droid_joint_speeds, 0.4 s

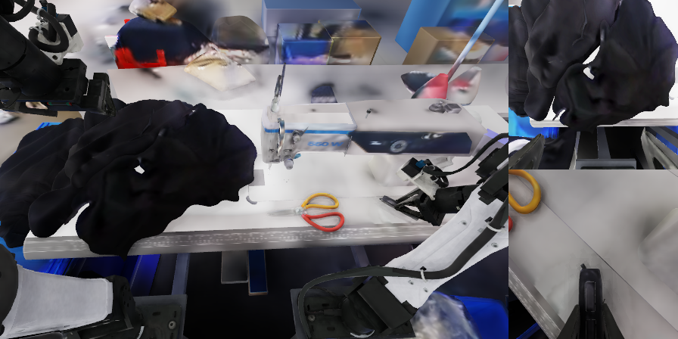R joints -58 110 64 -54 -36 -106, 236 -411 36, 43 43 -79, 71 -71 0, 18. L joints 11 78 98 -84 5 12, 278 262 310, 45 1 -89, -1 -100 -1, 92. Camera -80 -9 565, 64 -5 -76, -5 -100 2

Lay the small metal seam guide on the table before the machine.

[0.01, 0.09, -0.01, 0.11, 0.00, 0.01, 0.88, 0.00, 0.00, 0.00, 0.00, 0.00, 0.00, 0.00]
